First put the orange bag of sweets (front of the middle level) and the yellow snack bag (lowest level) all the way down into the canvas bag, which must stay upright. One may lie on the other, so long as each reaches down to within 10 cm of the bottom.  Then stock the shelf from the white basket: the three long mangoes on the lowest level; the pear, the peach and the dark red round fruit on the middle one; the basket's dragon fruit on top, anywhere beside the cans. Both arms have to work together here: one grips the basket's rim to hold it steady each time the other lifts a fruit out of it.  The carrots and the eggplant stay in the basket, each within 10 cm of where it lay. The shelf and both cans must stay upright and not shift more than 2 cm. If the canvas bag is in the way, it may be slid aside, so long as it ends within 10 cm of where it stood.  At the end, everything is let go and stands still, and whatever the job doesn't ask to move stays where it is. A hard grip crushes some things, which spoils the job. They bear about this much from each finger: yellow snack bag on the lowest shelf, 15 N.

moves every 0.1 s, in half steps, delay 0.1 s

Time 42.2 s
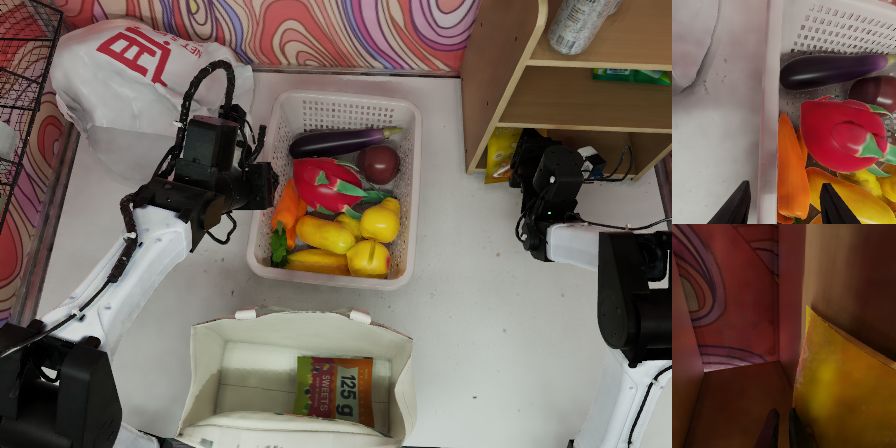C567 R591713386507529595500596471005 L476694353530578554595472488044

R490516460490496503500
R490502466488498503500
R490490470486498503500
R488472461492498502500
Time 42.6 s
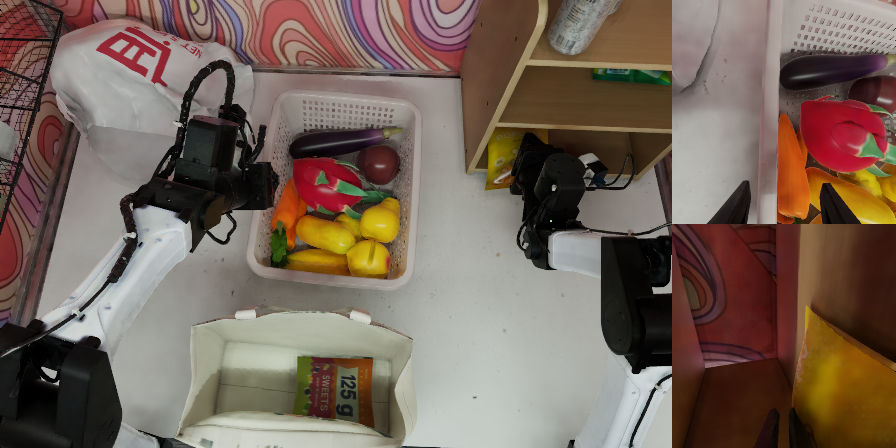C567 R591712383507530595500595470005 L476694353530578554595472488044

R488456453500498504500
R484470429
R482488415
R479500405
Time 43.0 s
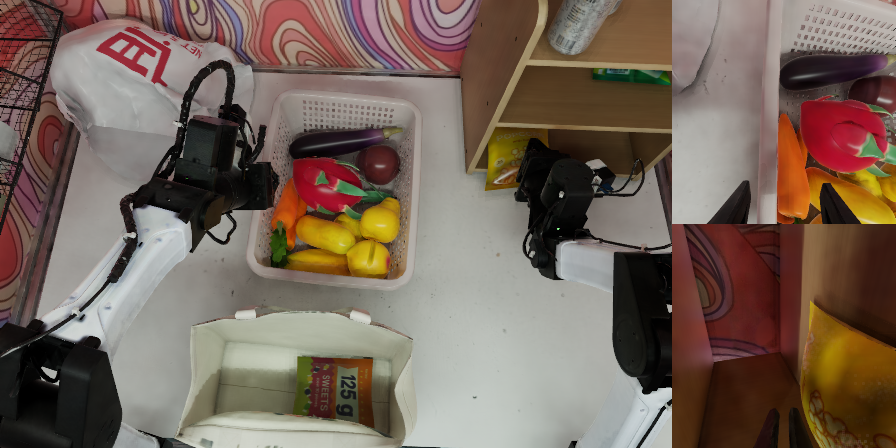C567 R591709376507531595500595469005 L476694353530578554595472488044

R477500409
R481486437506500504500
R481484449506500506505
R484488455506498506505
